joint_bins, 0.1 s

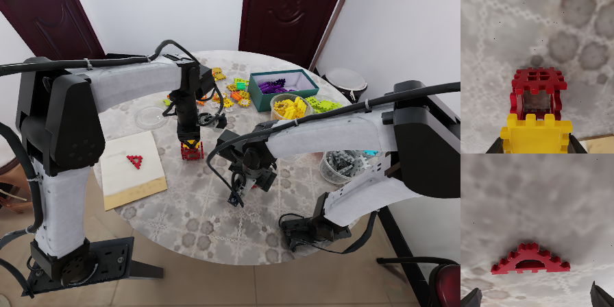R joints 52 89 46 -46 18 -88, 189 -155 35, 25 -17 -95, 65 76 3, 91. L joints -41 125 108 -74 1 50, 320 33 90, 0 -1 -100, -100 2 0, 51. Camera -79 -1 563, 56 -15 -81, -15 -99 8

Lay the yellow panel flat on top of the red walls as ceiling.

128 129 127 131 128 128 254 128 128 127 130 128 128 129
